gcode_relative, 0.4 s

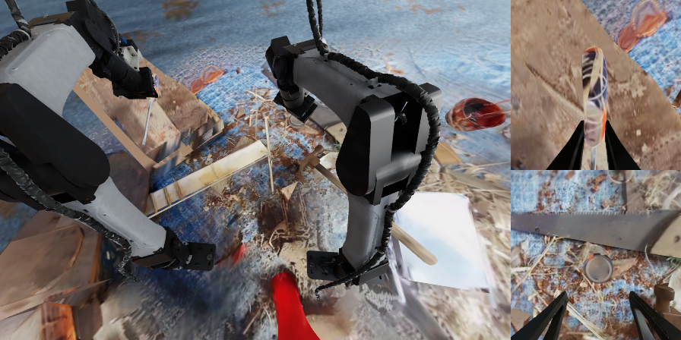R 463 -97 85, 32 -27 -91, -65 -76 -1, 83. L 453 367 147, 38 8 -92, 20 -98 0, 27. Camera 56 1 554, 37 5 -93, 6 -100 -3

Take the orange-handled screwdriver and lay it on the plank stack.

T1 G91 G1 X0.6 Y-0.2 Z0.0 A0.0 B0.0 C0.0 S83.3
T2 G91 G1 X0.0 Y0.0 Z0.0 A0.0 B0.0 C0.0 S0.0
